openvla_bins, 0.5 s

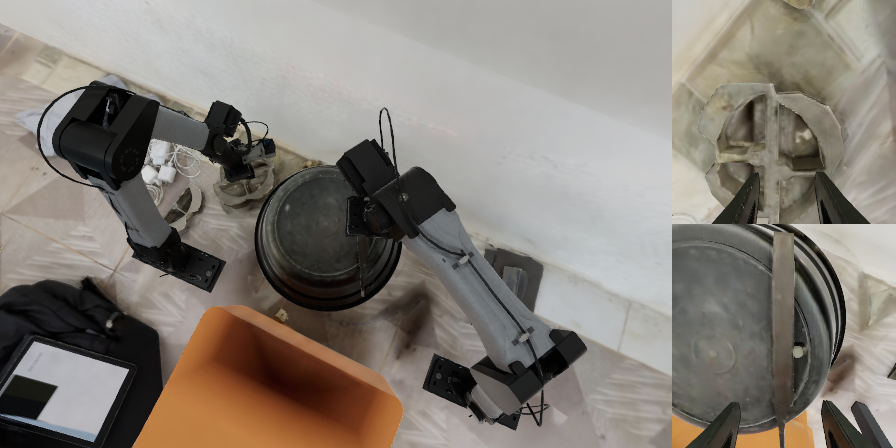R 65 -4 649, -8 10 99, 100 5 7, 59. L -246 -152 947, 22 15 96, 34 91 -22, 41. Camera 997, 0 -22 -98

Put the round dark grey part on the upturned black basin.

122 142 154 99 147 122 161 134 121 164 129 128 128 112
